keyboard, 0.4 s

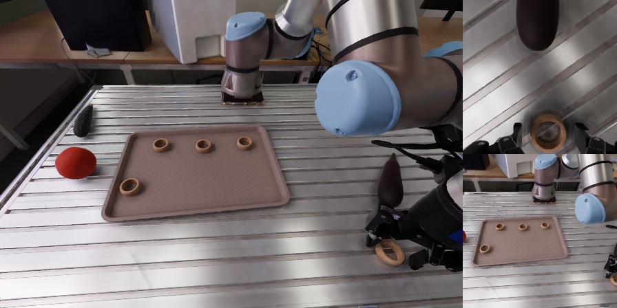R 304 377 123, 0 100 0, 86 0 -52, 65. Camera 369, 2 72 69, 100 -3 0

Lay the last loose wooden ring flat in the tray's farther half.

> x44
